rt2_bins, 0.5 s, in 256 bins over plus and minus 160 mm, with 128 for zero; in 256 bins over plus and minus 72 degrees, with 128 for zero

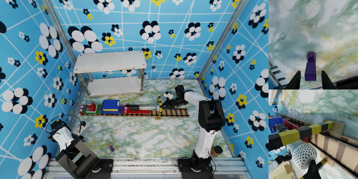R 375 -141 76, 1 76 -65, -2 -65 -76, 0. L 134 434 54, 13 -4 -99, -34 -94 -1, 39. Camera -115 62 894, 64 1 -77, 0 -100 -1

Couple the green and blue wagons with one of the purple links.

0 128 128 128 128 128 128 255 128 128 128 128 128 128 159
